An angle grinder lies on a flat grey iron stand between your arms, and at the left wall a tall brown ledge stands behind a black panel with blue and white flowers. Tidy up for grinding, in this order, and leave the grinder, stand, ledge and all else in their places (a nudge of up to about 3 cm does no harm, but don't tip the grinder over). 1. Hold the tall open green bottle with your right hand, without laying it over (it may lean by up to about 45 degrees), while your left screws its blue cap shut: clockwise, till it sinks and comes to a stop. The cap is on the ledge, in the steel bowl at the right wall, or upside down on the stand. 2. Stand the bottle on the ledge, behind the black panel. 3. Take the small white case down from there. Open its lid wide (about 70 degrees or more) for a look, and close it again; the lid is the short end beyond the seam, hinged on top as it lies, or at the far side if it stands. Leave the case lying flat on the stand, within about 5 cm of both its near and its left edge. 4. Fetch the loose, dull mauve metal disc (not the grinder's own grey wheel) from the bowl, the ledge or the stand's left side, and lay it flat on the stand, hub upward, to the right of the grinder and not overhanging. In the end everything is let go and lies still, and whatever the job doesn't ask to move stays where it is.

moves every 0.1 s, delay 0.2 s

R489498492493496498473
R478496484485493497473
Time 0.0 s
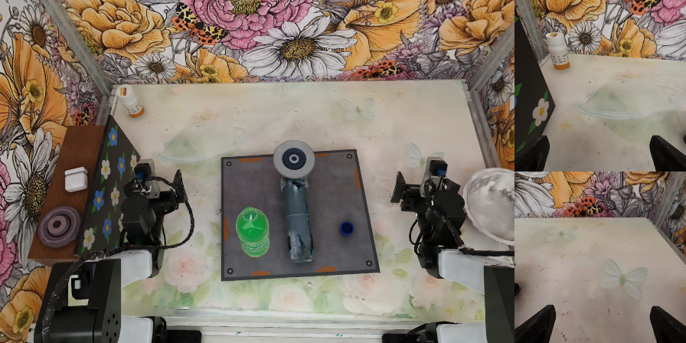C563 R592706349513534593599495488093 L429702354496528596600497505094

R469490478480490496485
R466487477478489495500
R469495474474489493500
R471505468469489492500
R472508465468490492500
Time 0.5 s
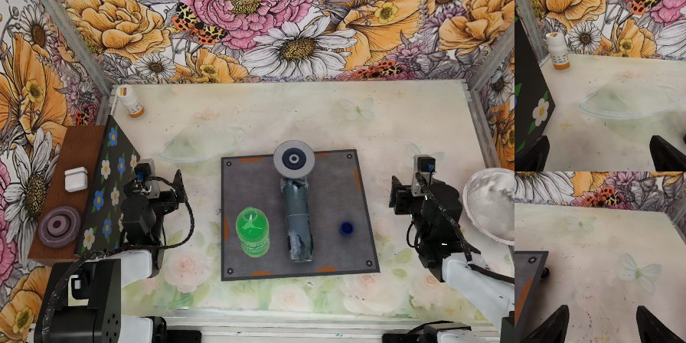C563 R581701345503547588600492501067 L429702354496528596600497505094

R473503464469490492500
R473500463470490492500
R474498463471490492500
R474500462470490492500
R475502461469490492500
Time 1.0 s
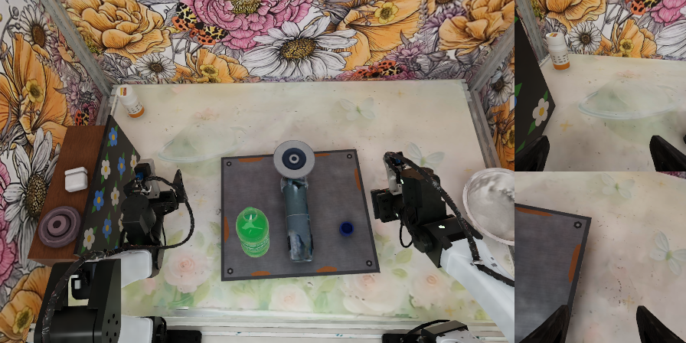C563 R567699336494573568597489521067 L429702354496528596600497505094

R475501460469491492500
R474499459470490492500
R475498460471491493500
R479497462473492494500
R485497466476494495500
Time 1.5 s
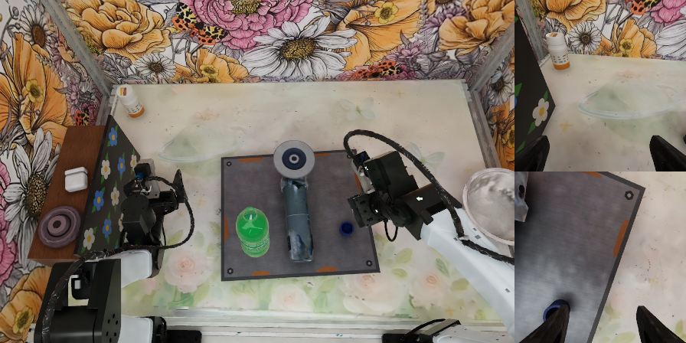C563 R553697327493591540591490539067 L429702354496528596600497505094

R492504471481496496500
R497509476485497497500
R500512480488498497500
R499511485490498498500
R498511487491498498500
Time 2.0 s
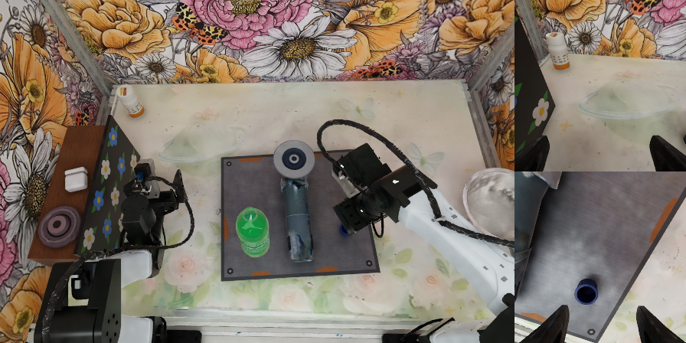C563 R547698320495598520588495548067 L429702354496528596600497505094

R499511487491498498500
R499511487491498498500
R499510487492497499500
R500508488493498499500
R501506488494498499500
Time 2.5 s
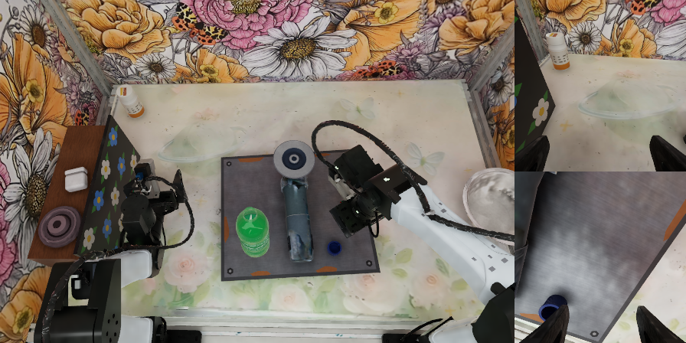C563 R546702319495599515587497549067 L429702354496528596600497505094

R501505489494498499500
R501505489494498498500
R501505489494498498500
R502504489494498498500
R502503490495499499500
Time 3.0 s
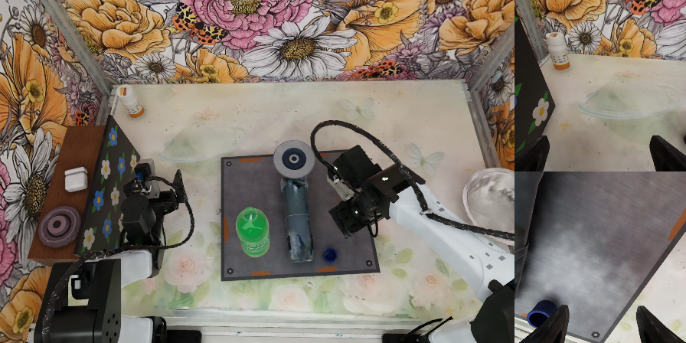C563 R545702319495599513587498549067 L429702354496528596600497505094

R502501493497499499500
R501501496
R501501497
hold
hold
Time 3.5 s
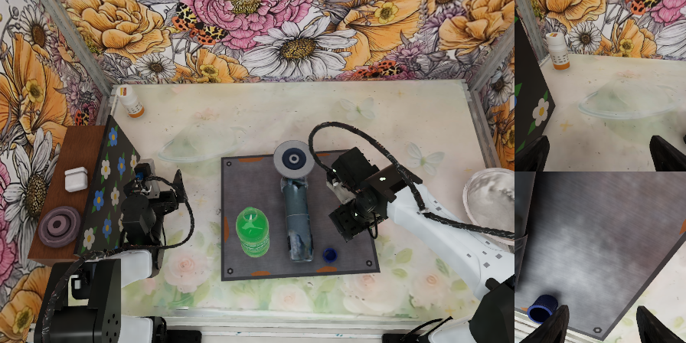C563 R546703316496599509586499551067 L429702354496528596600497505094

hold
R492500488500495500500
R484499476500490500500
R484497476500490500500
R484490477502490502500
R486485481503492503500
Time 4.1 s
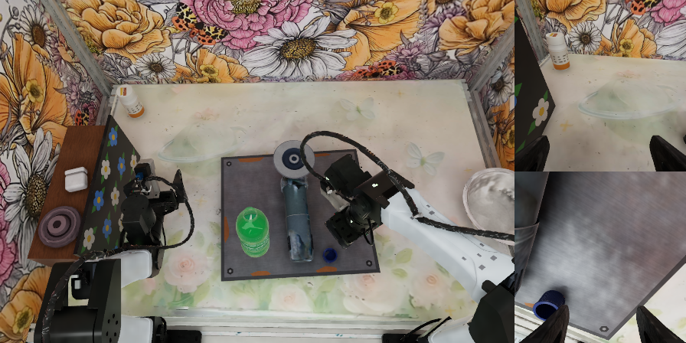C563 R542705312497600506582499557067 L429702354496528596600497505094

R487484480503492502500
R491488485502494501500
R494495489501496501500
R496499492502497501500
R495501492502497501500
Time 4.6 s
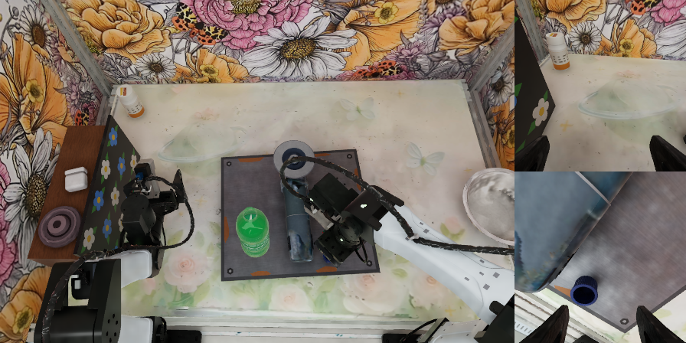C563 R536702304495600507574499567067 L429702354496528596600497505094

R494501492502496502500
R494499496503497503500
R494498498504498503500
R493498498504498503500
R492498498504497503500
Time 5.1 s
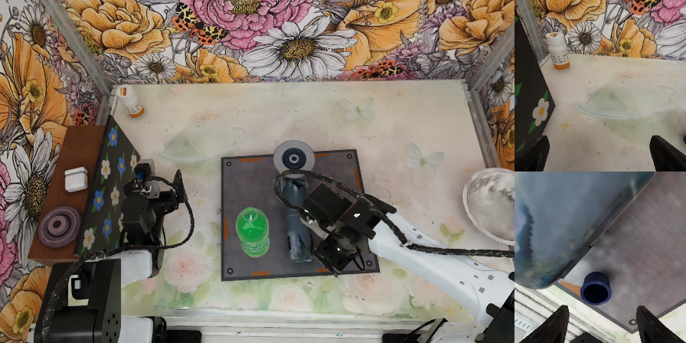C563 R535705299497600504570499571067 L429702354496528596600497505094

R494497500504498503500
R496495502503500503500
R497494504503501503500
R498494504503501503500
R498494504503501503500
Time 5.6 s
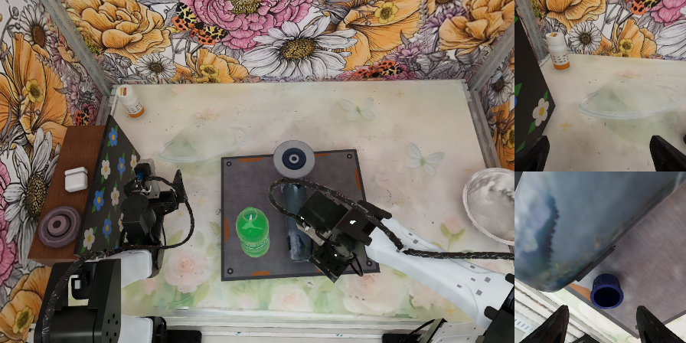C563 R533706298496600504568499573067 L429702354496528596600497505094

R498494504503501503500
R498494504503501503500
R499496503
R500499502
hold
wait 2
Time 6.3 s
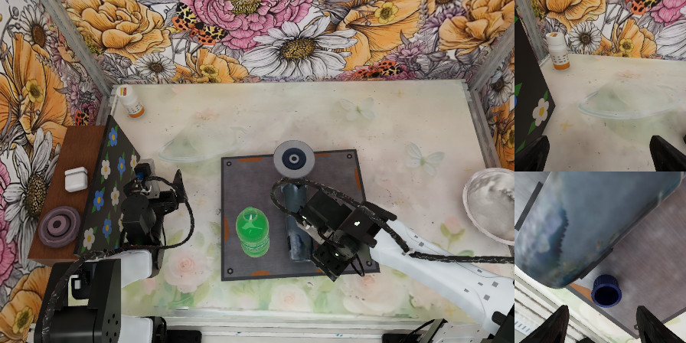C563 R532705298493600507568499573067 L429702354496528596600497505094

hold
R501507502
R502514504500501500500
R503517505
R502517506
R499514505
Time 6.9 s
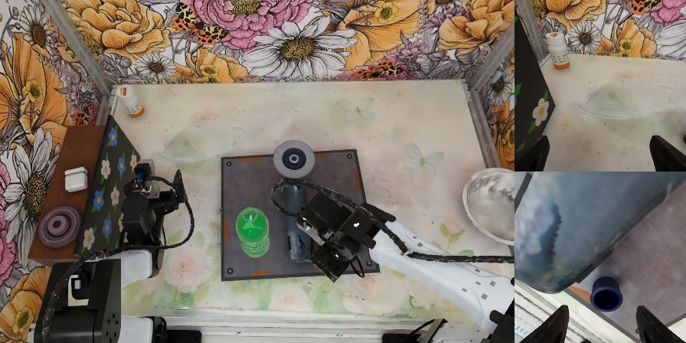C563 R533707298493600507569499573067 L429702354496528596600497505094

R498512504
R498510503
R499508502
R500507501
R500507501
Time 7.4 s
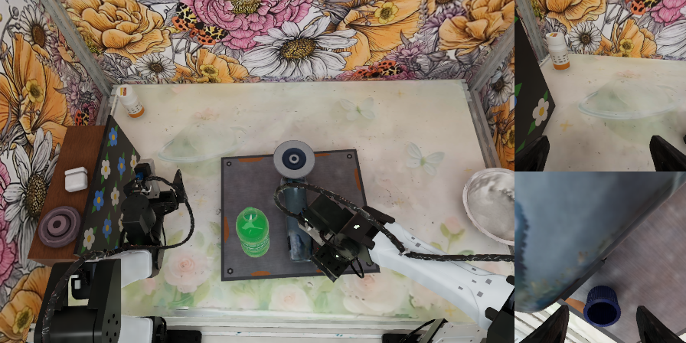C563 R533710299492599509569499572067 L429702354496528596600497505094

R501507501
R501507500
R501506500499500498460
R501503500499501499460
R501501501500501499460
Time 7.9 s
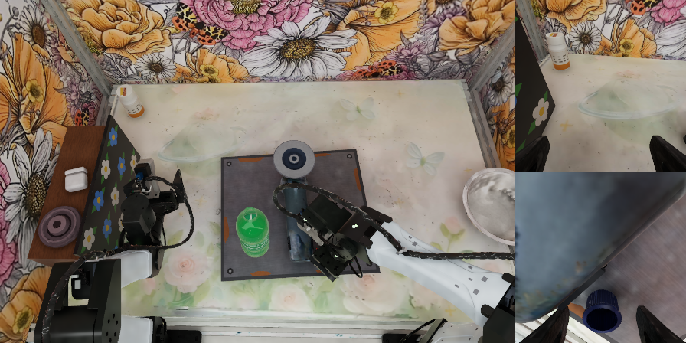C563 R533712299493599508569499572057 L429702354496528596600497505094

R501500501500501499469
R501500501500501499469
R500500501500501499469
R500485501501499502490 L509494498497504495462
R499470502502498504490 L518488497494507490462
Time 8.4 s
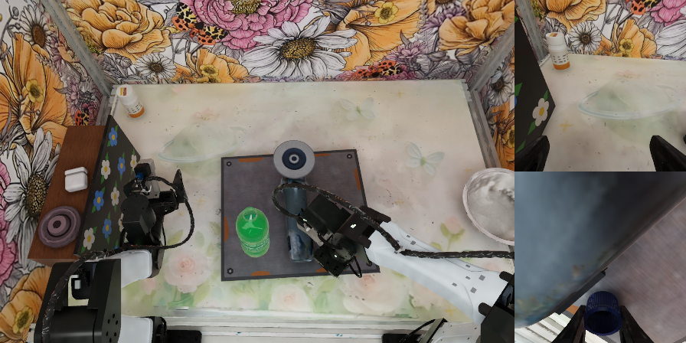C563 R533712299493599507569499572032 L429702354496528596600497505094

R498464502502498506490 L521484497494509489480
R494457507505495512490 L528476499493512486500
R493457509506492518490 L534478498490514483500
R491459512507490521490 L540477496487516480500
R487461515508489523490 L542477494486517478500
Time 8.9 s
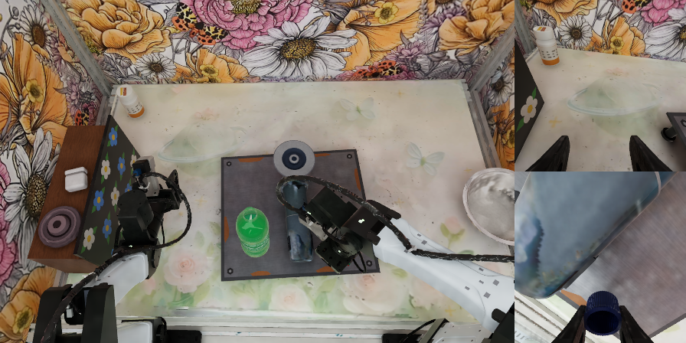C563 R534705301489599509569501573032 L434699353506534594599488499056

R482462516510487525490 L542479491485518478500
R479461518511486526490 L543480489484518477500
R478459518511486527490 L544478488485518477500
R478459518511486527490 L545473488486519477500
R477457518512486527490 L544470488487519477500
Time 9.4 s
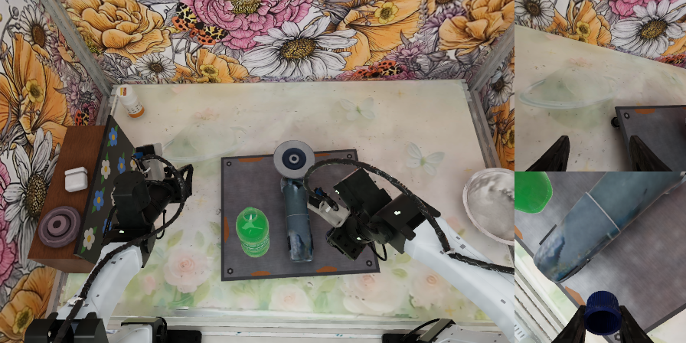C563 R533696307467593514562510578032 L447691352531544584592463485056

R477455518513485528490 L544469487487519477500
R476452518514485529490 L544470487486519477500
R477449518515485530490 L544473487485519477500
R476447518516485530490 L543474487484519477500
R477446518516485530490 L543472486485519477500
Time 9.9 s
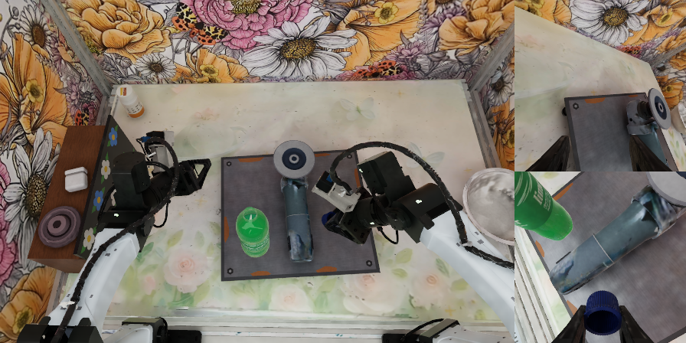C563 R531689315444581516550518585032 L462681349558544569575438476056

R477445518516485529490 L543470486486519477500
R478446518516485529490 L542468486486519477500
R478448518515485529490 L541466487486519477500
R480449516515485529490 L540465487486519477500
R481448516515485528490 L540464486486519477500
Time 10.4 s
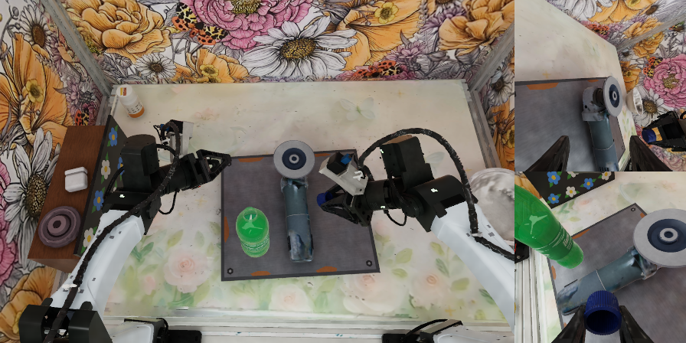C563 R527678322422560518536520591032 L476673346580537548552418477056

R482446516516485528490 L540462487488519477500
R482445515517485528490 L539460488489519477500
R484445514516486529490 L538458489490519476500
R485444514516486529490 L537456489490519476500
R487446512515486528490 L536455489491519476500
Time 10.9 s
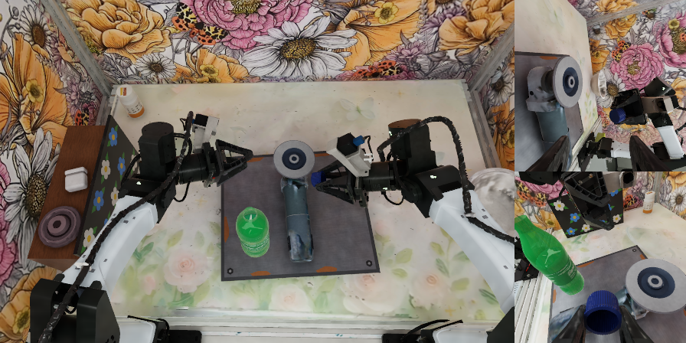C563 R523669330407535514521517596032 L491665342594522525526404488056

R490455507513487523490 L532461490494515481500
R493464501510488518490 L526469492497511487500
R495470498509490513490 L520476493499508491500
R497474496508492510490 L516481496500506493500
R498479495507494508490 L513484498501505495500
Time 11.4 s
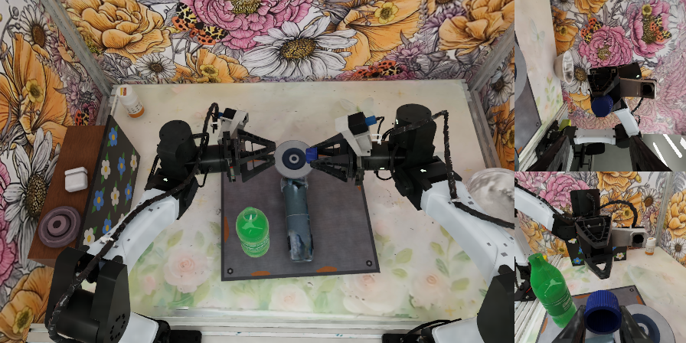C563 R519658338401509508508509599032 L504656339600502508502400499056

R499483495506495507490 L511485499501504496500
R499486496505495506490 L511484499502503496500
R499487497505495505490 L511485499502503496500
R500487497504496505490 L511487500502502497500
R500487496504497504490 L508488501502502497500
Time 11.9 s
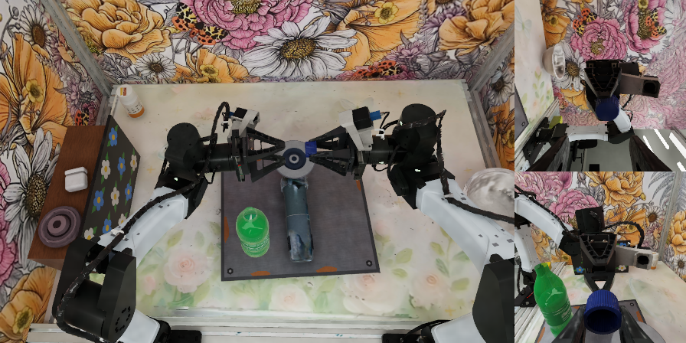C563 R518653338400500503503505600032 L508654338600497503497400502056

R500489495504497503490 L505488502503501498500
R500491495504498502490 L503489502503500498500
R500493495503498501490 L503490502503500498500
R500494496502498501490 L503490502503500499500
R500495496 L503491502503500499500
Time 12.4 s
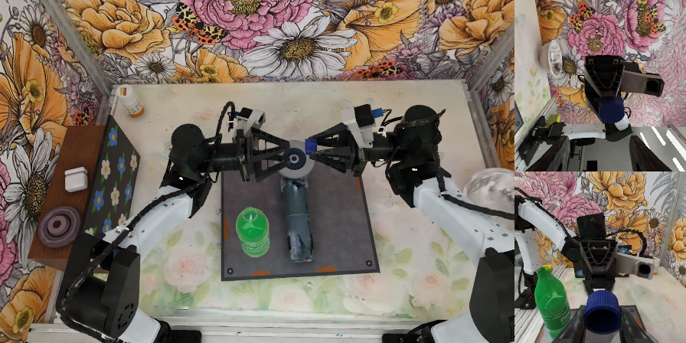C563 R518652339400497501501503600032 L510653338600496501496400503056

R500496497 L502493502
R500497498 L501497501
R500498499
hold
hold
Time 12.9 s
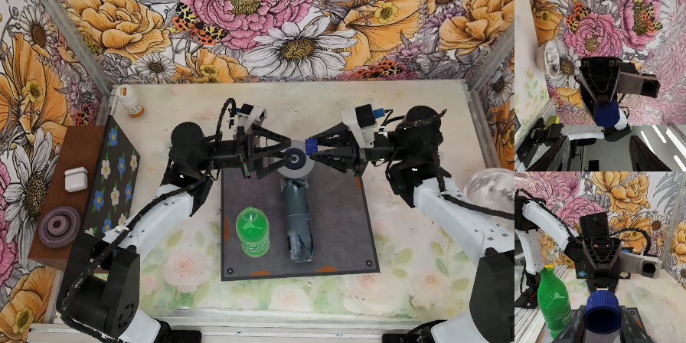C563 R518651338400496500499502600032 L511651338600495501495400501056

L507497500
L514495500
L520494500
L521497501
L518501503
L515503504498498501500
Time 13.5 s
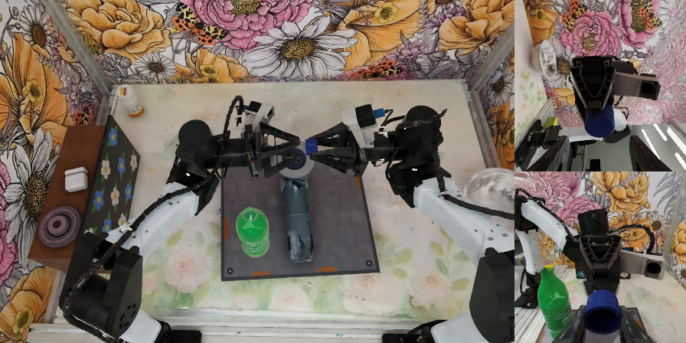C563 R518651338400496500499502600032 L516648337600494500494400499056

L511503504498498501500
L508502503
L505502503
L503502502
L501502502
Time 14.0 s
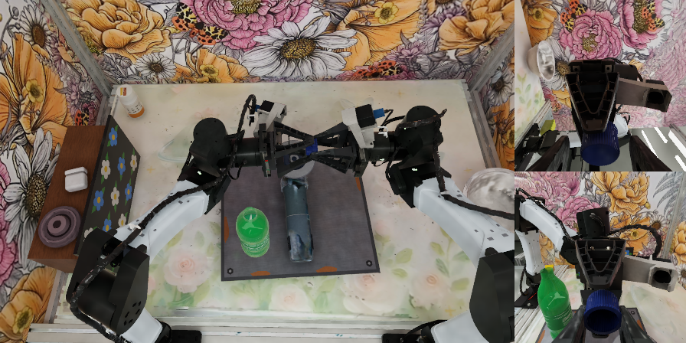C563 R518651338400496500499502600032 L521648337600494501494400500056

L500502501
hold
hold
L500501500499500500460
L500501500499500500460
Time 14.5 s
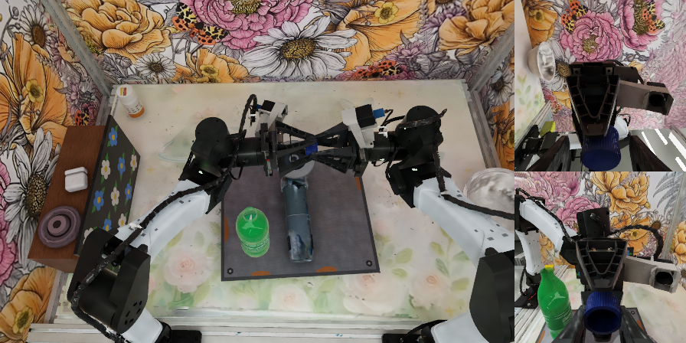C563 R518651338400497500499502600032 L522648338600494501494400500056

L500500500500500500464
L500501500499500500469
L500501500499500500469
L500501500499500500469
R500498499501500500530
